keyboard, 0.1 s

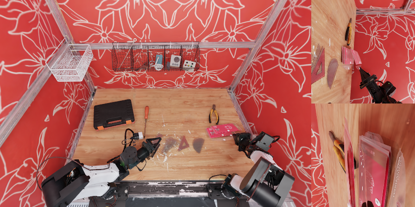R 470 800 410, -10 59 80, 10 81 -58, 1. L 8 732 337, 77 12 63, 11 -99 6, 59. Camera 875, -1 77 64, 100 1 0

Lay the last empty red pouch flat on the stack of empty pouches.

R> a2 f3 s1 k1 x1
